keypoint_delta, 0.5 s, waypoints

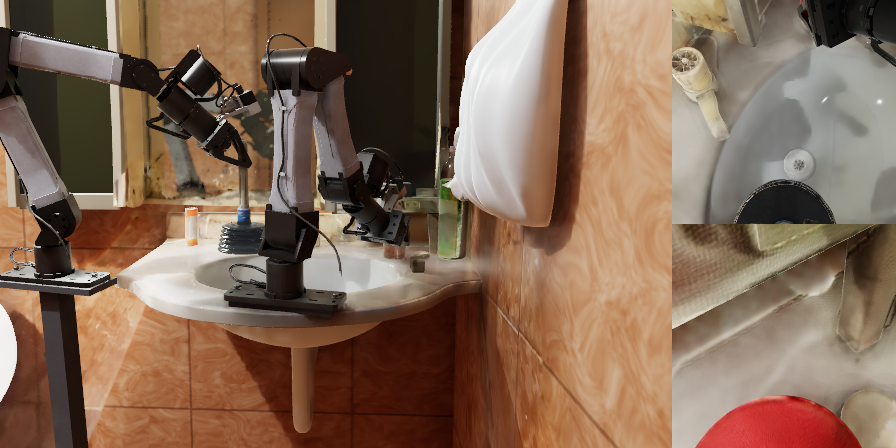R 127 289 1252, 47 56 68, 82 0 -57, 59. L -185 111 1175, 68 67 30, 41 -1 -91, 18. Camera 331, 0 20 98, 100 0 0

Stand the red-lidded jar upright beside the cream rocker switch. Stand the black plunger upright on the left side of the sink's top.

R500500500508500494492500506 L351509504474507548474505519
